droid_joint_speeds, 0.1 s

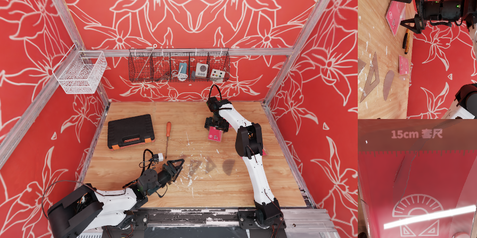R joints 18 146 132 -74 7 34, 484 -172 21, 9 -11 -99, -29 -95 8, 93. L joints -51 67 6 53 -1 -88, 203 53 132, 64 -76 -15, 8 -13 99, 59. Camera -133 58 875, 64 0 -77, 0 -100 -1

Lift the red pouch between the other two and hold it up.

[0.00, -0.01, -0.02, 0.00, 0.00, -0.01, 0.00, 0.00, 0.00, 0.00, 0.00, 0.00, 0.00, 0.36]
